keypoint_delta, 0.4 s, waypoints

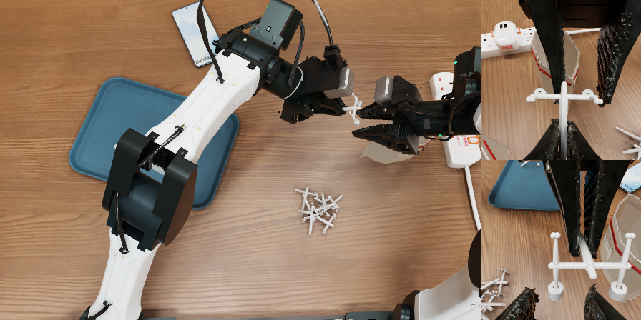R 214 739 319, -81 55 19, 23 1 97, 28. L 170 731 344, 83 53 -20, -22 -3 -98, 4. Camera 900, 0 95 32, 100 0 0

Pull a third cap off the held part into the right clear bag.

R495500499499498506498499497 L500500500501501505499500496
